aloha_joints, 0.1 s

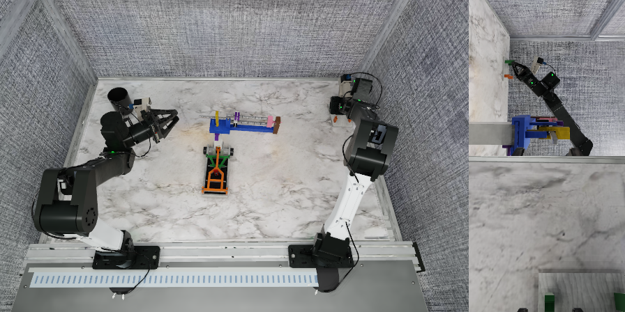R joints -17 132 98 -13 -14 -14, 581 -446 54, 71 2 -70, 3 -100 0, 29. L joints -1 90 40 48 55 -87, 388 156 220, 55 -84 -2, 0 -2 100, 28. Camera -144 -15 923, 48 -2 -87, -1 -100 2
[-0.019, 1.579, 0.691, 0.844, 0.964, -1.522, 0.31, -0.301, 2.307, 1.714, -0.219, -0.237, -0.236, 0.31]

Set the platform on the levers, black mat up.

[-0.019, 1.579, 0.691, 0.844, 0.964, -1.522, 0.31, -0.296, 2.343, 1.747, -0.220, -0.233, -0.229, 0.30]
